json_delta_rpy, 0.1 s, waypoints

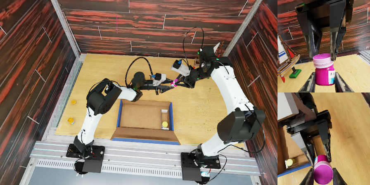R 338 -161 256, 22 59 -78, 95 -30 4, 31. L 342 -138 221, -1 -99 15, -98 -2 -21, 31. Camera -159 16 883, 55 3 -84, 7 -100 1

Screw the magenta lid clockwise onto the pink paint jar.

{"right": {"position": {"x": -0.7, "y": -0.7, "z": -1.2}, "rotation": {"roll": 0.5, "pitch": 2.6, "yaw": -2.7}, "grip": 0.21}, "left": {"position": {"x": -1.5, "y": 0.9, "z": 1.8}, "rotation": {"roll": -0.5, "pitch": -0.4, "yaw": -1.3}, "grip": 0.21}}
